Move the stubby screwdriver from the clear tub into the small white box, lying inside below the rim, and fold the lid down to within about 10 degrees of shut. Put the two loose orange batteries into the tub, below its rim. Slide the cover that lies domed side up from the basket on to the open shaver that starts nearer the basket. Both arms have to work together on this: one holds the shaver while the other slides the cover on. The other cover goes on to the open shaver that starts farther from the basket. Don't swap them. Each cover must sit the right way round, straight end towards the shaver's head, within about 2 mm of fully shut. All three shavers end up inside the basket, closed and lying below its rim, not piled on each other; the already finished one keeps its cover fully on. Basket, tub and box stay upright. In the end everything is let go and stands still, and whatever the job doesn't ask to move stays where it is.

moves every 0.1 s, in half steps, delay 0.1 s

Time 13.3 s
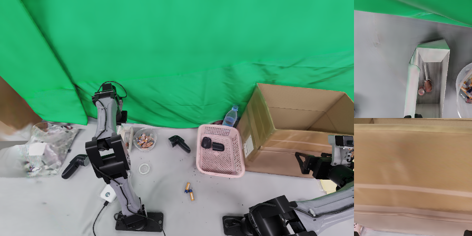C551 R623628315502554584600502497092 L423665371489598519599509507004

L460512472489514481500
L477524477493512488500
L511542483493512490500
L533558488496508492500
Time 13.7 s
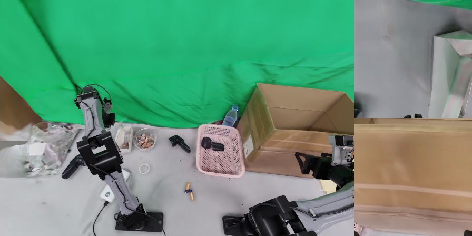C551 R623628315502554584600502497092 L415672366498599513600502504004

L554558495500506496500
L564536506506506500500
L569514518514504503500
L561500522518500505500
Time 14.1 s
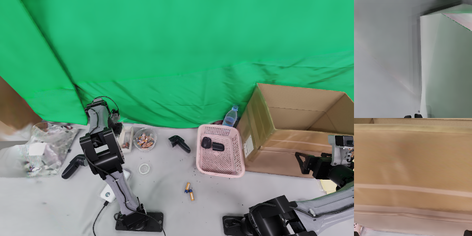C551 R623628315502554584600502497092 L423686364501600507600499500004

L549498519516496505500
L541504515514496503500
L533506512510496501500
L529510508508496502500
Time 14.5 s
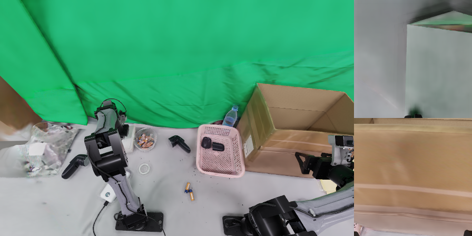C551 R623628315502554584600502497092 L427688365498599513600501501004

L529510508
L529510508
L529510508
L529510508
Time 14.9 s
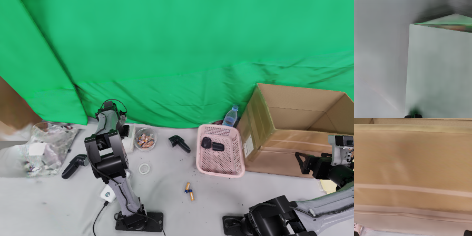C551 R623628315502554584600502497092 L427689365497599514600503503004

L529510508
L529508508
L529510508
L529508508
L529510508
L529510508
L529510508
L529510508
L529508508
L514506503500502498500
L500502500500500500500
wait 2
L504478498
L504452494
L506436476510500499500
L509422457522500499500
L519426419542500497540
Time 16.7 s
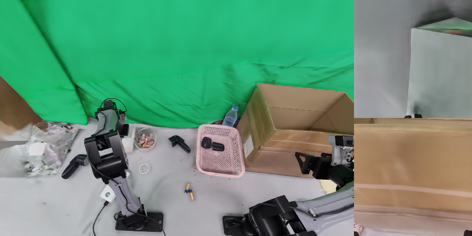C551 R623628315502554584600502497092 L427686363497599515600502503004

L524428400564500496540
L525450412584502497526
L518468443598504498507
L517492477604506500528
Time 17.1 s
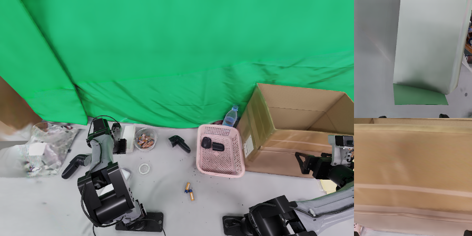C551 R623628315502554584600502497092 L431684340499591542600497509049

L514502499606508503525
L508498526597510506512
L501486542589512511500
L492470561569512514500
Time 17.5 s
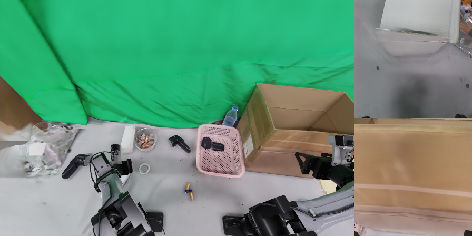C551 R623628315502554584600502497092 L435696334501569572599489509073

L490470563551510515500
L487458555537508514500
L494458538529504510500
L500458528522504507500
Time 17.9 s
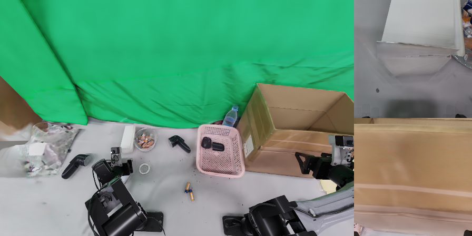C551 R623628315502554584600502497092 L432696339499558582599492507073

L505468520516504503500
L509474515512504501500
L511478513510506499500
L509482509508504500500
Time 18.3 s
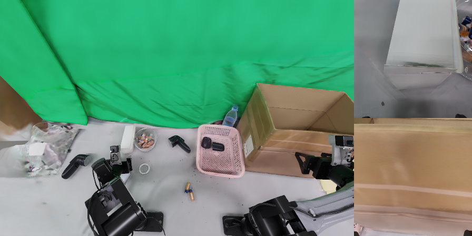C551 R623628315502554584600502497092 L432694341499554584600493505073

L504486506506502500500
L502490504
L502494502
hold
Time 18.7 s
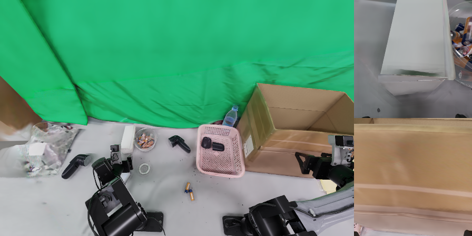C551 R623628315502554584600502497092 L433693342500552586600493504073

hold
hold
hold
L499510516
L498522534
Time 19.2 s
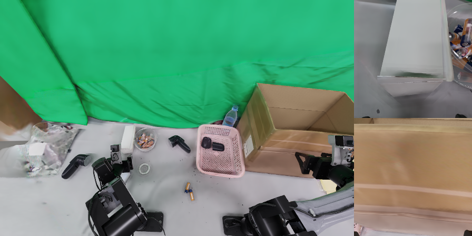C551 R623628315502554584600502497092 L434693343502551586600492503073

L495534550
L484536559498496504500
L470518566504494508500
L468510564507492510500
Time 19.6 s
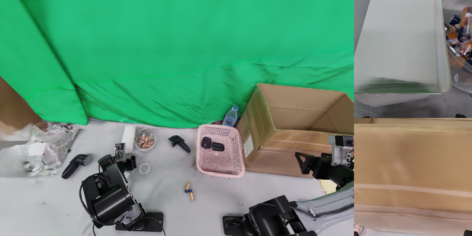C551 R623628315502554584600502497092 L436700350506554584599490500073

L469502546507490510495
L472494530504492508495
L473492520502492508495
L475494518502492506500
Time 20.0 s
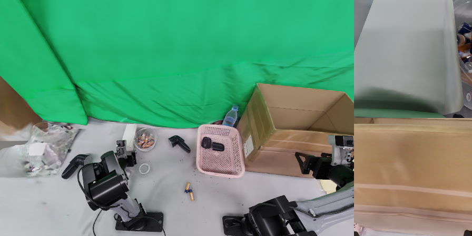C551 R623628315502554584600502497092 L436701353505552585600491500068

L477498513500492506500
L479498513500494506500
L483500509500494504500
L488504505
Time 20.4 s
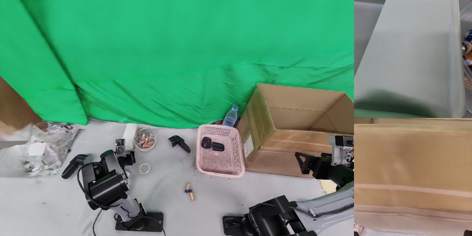C551 R623628315502554584600502497092 L433700354502552586600493502067

L494504500498498500495
L496502500498500500495
L498500500500500500495
L502504498
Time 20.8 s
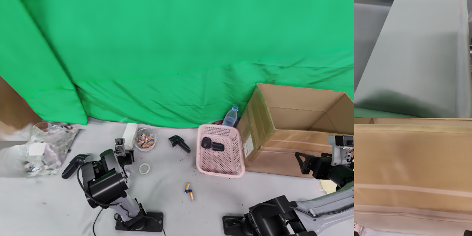C551 R623628315502554584600502497092 L432700355500551586600494503062

L502504496
L502504496
L502504496
L502504496
L504504496498500498495
L504504496498500498495
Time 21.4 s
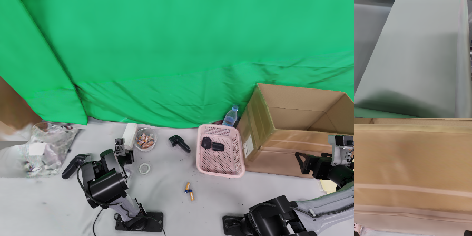C551 R623628315502554584600502497092 L432700355500551586600494503058

L504504496
L502504496
L502504496
L502504496
L504504498
L504504498
L502504496
L502504496
L502504496
L502502498
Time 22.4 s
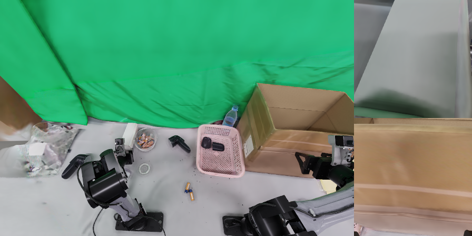C551 R623628315502554584600502497092 L433700355501552586600494503056

hold
hold
hold
hold
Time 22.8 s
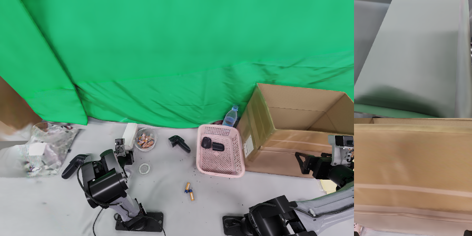C551 R623628315502554584600502497092 L433701354501553585600493503057

L497488488500504502505
L494478474500506504505
L484466475502522508520
L479458481505538512518
L482466493503546512521
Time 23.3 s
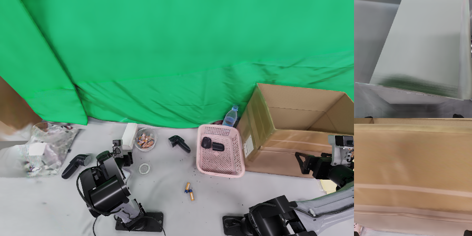C551 R623628315502554584600502497092 L429698350502553584600494501077

L492464502505548514513
L510474501505538510507
L518486499504528504500
L516490499504518502500
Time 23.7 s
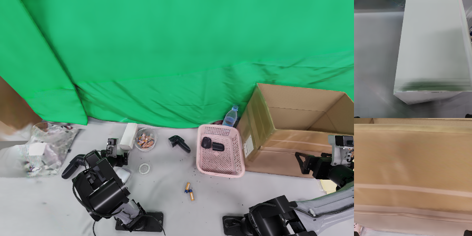C551 R623628315502554584600502497092 L427695350514554583599498485090

L508486503506512504500
L502484506506510504500
L500484506506508504500
L498484506506506504500
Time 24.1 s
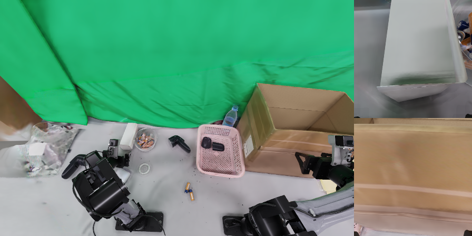C551 R623628315502554584600502497092 L428695350516553583598498482090

L496486506504504502500
L498490504
L498494504
hold
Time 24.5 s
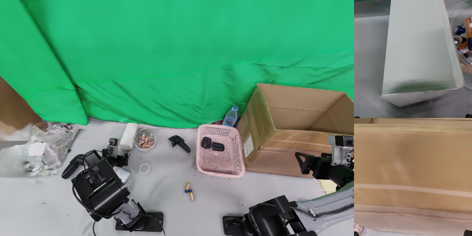C551 R623628315502554584600502497092 L428693351517552584598499480090

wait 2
L503510512502498500500
L508520526504496500500
L508526534504494500500
L510534535502494500500
L504534532500492500500
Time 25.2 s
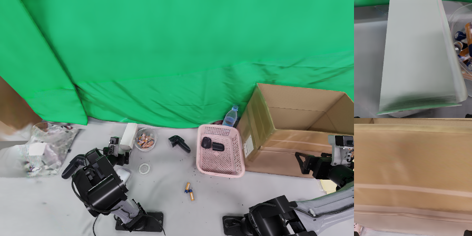C551 R623628315502554584600502497092 L429695354518550585598500479090

L500532530500492500500
L500530530500492500500
L498526534500492502500
L494518528500492504500
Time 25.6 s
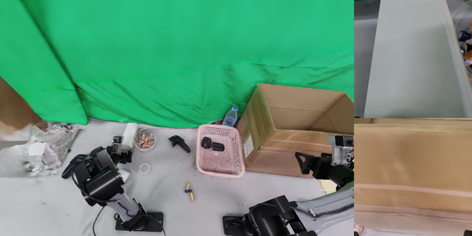C551 R623628315502554584600502497092 L431699358519551584598498479090

L489510523502492504500
L489508513502492504500
L491510511500492502500
L493512508498492502500
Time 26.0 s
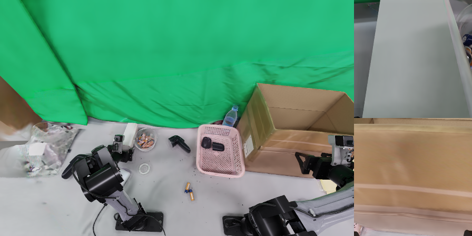C551 R623628315502554584600502497092 L431699360517550585598500480090

L495512508498492500500
L496510506
L496506504
hold
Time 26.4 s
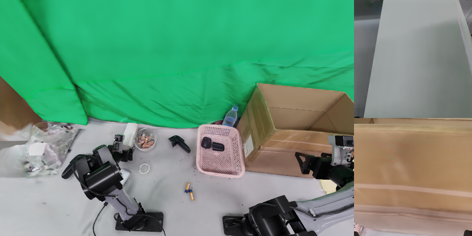C551 R623628315502554584600502497092 L430700361515550585599500483090

hold
hold
L504502498
L504502498
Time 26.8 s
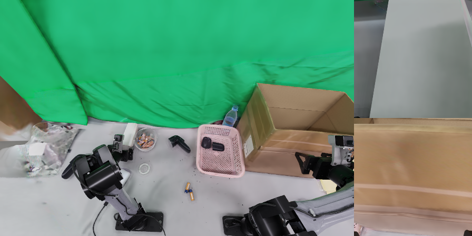C551 R623628315502554584600502497092 L430700361514550585599500483090

L504502498
L502502498
L502502498
L502502498
L502502498
L502502498500502500495
L502502498500502500495
L502502498500502500495
L502502498500502500495
L502502498500502500495
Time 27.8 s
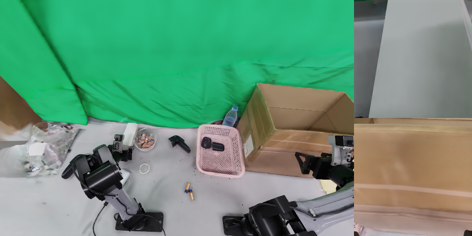C551 R623628315502554584600502497092 L430700361514550585599500483082

L502502498500500500495
hold
hold
hold
